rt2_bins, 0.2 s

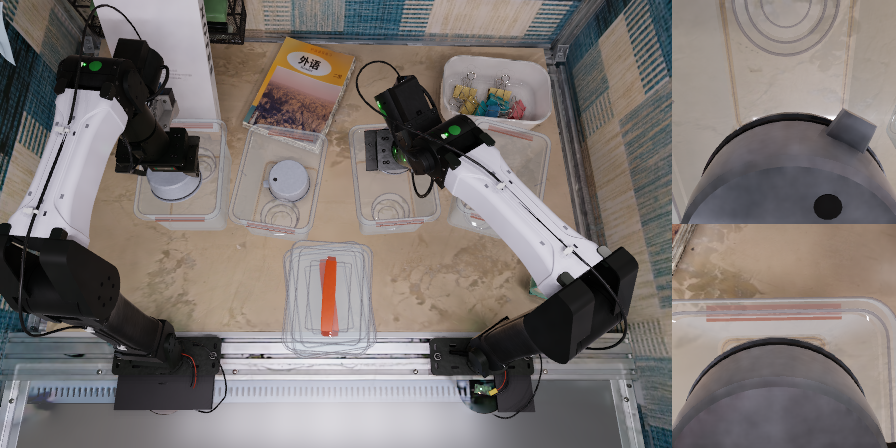R 363 -126 183, 49 3 -87, 9 -100 1, 83. L 313 280 181, -3 0 -100, 1 -100 0, 82. Camera 1 3 877, 30 -2 -96, 0 -100 3

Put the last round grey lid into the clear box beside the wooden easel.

0 130 128 112 128 128 128 29 124 128 109 128 130 128 36
